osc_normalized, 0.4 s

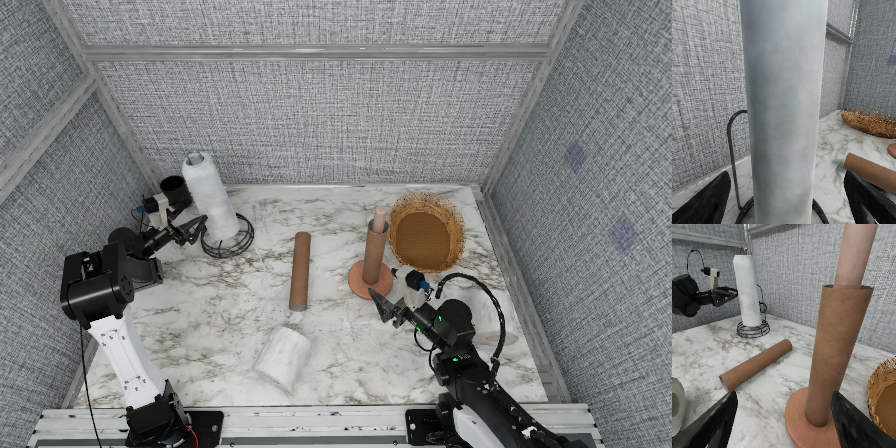R 263 -161 185, 75 66 -5, 66 -75 -1, 75. L 491 332 182, 69 -71 14, -72 -70 2, 90. Camera -120 -50 882, 62 0 -78, -1 -100 0

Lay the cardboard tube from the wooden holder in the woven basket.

[0.089, -0.173, -0.184, -0.052, 0.059, 0.024, -0.65, -0.260, 0.077, 0.144, 0.051, 0.092, 0.038, -1.00]
